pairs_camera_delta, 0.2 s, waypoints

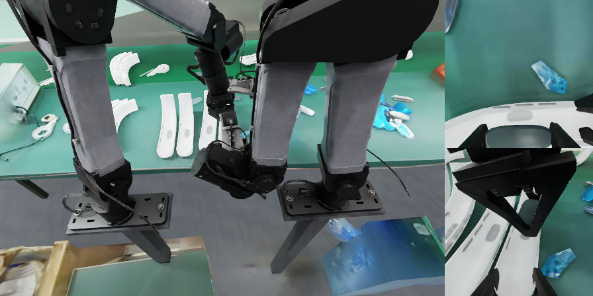R 12 -16 579, -15 -49 86, 98 -16 8, 37. L 18 -94 611, 29 63 72, -7 76 -64, 62. Camera 458, -3 -64 -77

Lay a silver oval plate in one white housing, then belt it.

R: position x=+0 y=+0 z=+0 rotation rx=+0.0 ry=+0.1 rz=-0.1 grip=-37 | L: position x=-2 y=+8 z=+8 rotation rx=-0.2 ry=-1.1 rz=-0.5 grip=-15
